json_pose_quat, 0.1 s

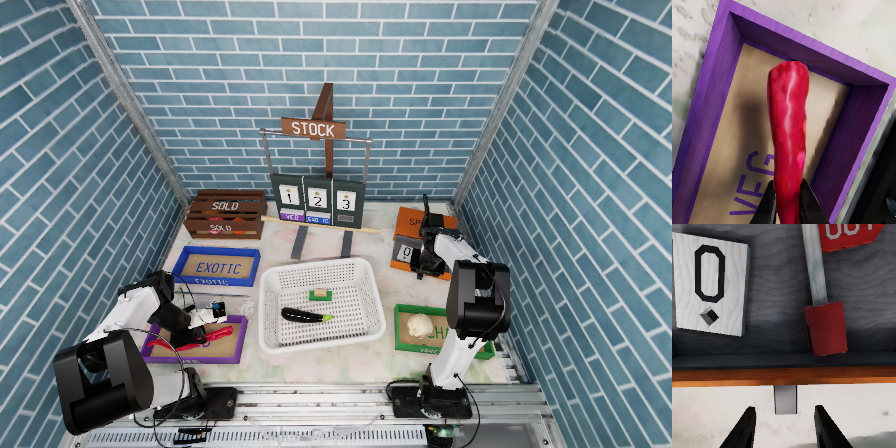R 372 -346 60, 19 -5 -98, -28 -96 0, 41. L 154 319 62, -6 -30 -95, -92 -34 16, 16. Camera -126 -51 893, 64 -1 -76, -1 -100 1
{"right": {"position": [0.372, -0.346, 0.060], "rotation": [0.014, 0.985, -0.143, 0.097], "gripper": 0.041}, "left": {"position": [0.154, 0.319, 0.062], "rotation": [0.141, 0.817, -0.556, 0.059], "gripper": 0.016}}

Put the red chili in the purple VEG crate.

{"right": {"position": [0.371, -0.346, 0.043], "rotation": [0.014, 0.986, -0.143, 0.089], "gripper": 0.040}, "left": {"position": [0.156, 0.319, 0.045], "rotation": [0.139, 0.817, -0.556, 0.062], "gripper": 0.011}}
